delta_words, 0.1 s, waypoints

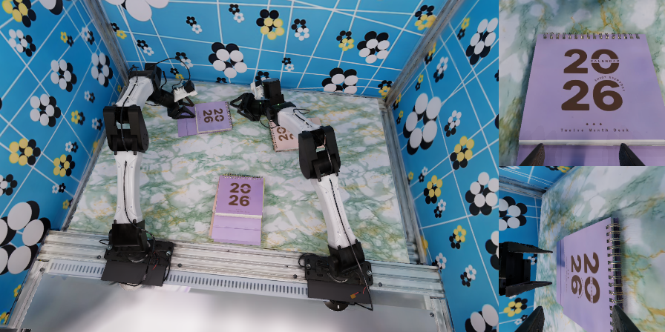R -29 809 727, -81 44 39, 50 86 7, 53. L -210 833 730, 72 68 13, 19 0 -98, 58. Camera 883, 2 87 50, 100 -3 0

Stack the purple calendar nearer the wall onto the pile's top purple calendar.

R left 1 down 2 near 1 tipaway 0 close 1 L left 29 up 9 near 16 tipnear 2 ccw 1 tipleft 10 open 12
